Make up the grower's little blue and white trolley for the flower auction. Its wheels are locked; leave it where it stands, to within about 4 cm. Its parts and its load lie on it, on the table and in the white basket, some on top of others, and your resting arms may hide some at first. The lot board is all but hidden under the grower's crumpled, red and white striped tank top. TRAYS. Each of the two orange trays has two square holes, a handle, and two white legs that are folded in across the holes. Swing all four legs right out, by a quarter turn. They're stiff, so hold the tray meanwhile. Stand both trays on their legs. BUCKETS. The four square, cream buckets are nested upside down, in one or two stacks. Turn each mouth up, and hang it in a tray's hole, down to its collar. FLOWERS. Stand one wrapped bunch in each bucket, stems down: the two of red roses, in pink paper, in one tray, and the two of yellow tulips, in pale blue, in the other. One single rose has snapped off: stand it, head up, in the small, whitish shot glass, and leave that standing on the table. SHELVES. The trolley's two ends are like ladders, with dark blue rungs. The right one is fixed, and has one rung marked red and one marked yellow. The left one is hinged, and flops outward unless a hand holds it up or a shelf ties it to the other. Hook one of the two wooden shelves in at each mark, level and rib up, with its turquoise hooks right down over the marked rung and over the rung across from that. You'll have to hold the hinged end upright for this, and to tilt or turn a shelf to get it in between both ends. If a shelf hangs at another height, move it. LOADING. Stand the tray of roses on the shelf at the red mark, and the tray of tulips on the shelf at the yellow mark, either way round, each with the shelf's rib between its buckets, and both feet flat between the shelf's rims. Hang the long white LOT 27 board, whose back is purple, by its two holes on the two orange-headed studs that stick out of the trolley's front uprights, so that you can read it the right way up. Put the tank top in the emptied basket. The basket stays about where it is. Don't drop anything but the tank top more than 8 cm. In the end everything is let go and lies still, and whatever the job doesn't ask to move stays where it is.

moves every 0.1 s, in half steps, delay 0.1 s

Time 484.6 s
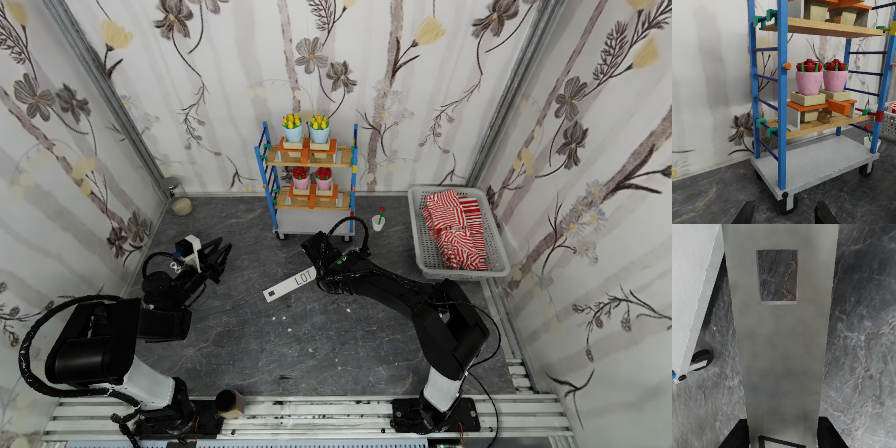C551 R491698373485576563540563433033 L424677373555488583583499444033

R477316623611538541490 L505520493497506503500
R495308600608542547490 L505520493497506503500
R516312572600544550490 L504518495
R531316550593546552490 L503514497
R534348549573538543490 L503506499
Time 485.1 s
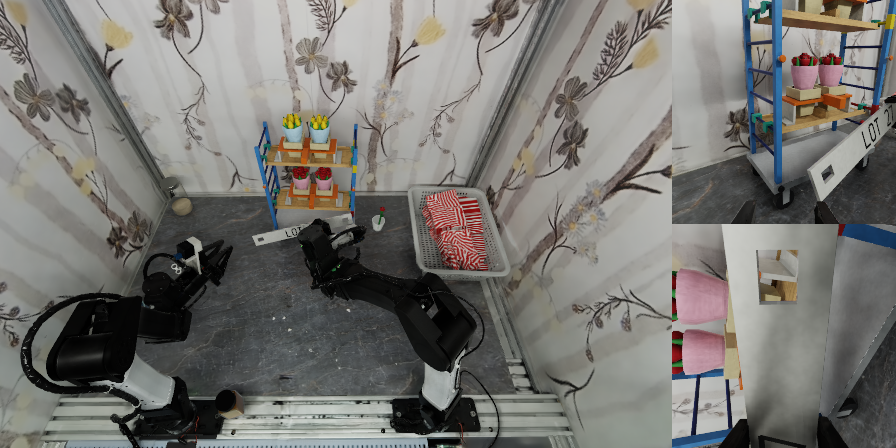C551 R487678393491529595517595473033 L425679372557490581582499443033

R530380553553528533490
R523408555536518523490
R518416555527512518490
R515418537522508515490
R509424521521504513490
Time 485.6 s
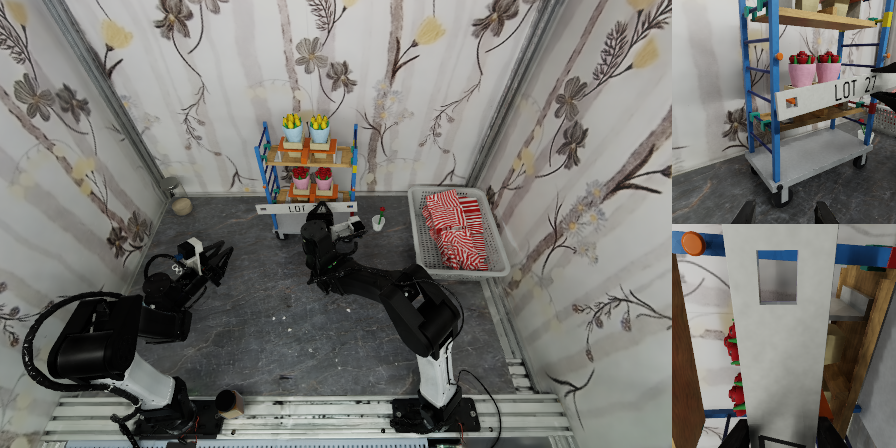C551 R490670402502510600505599490033 L425679372558490581581499442033

R505432509519502512490
R503436508517500511490
R503436508517502511490
R503436508517502511490
R504442506517500511490
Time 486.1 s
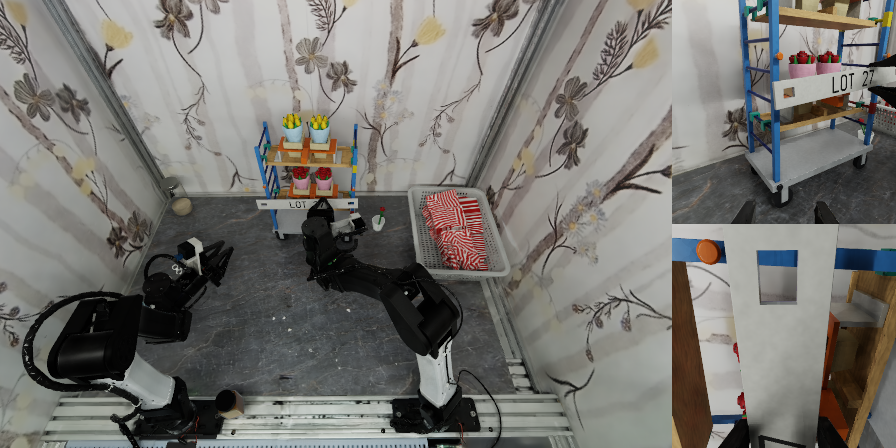C551 R490668404503507600503600492033 L425679372558490581581499442033

R506456502512500507490
R506474500507500505490
R503482499
R499486497
R499486497
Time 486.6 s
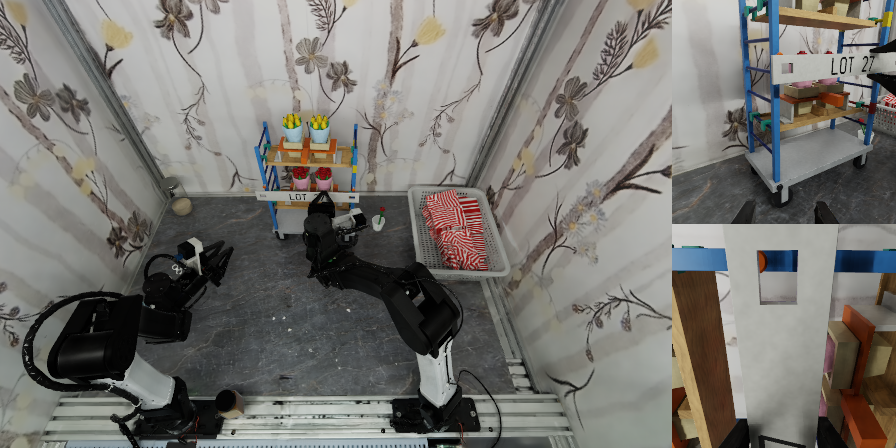C551 R490663405503502600500600498033 L425679372558490581581499442033

R499488497
R502490496
R502490496
R502492496
R501496498
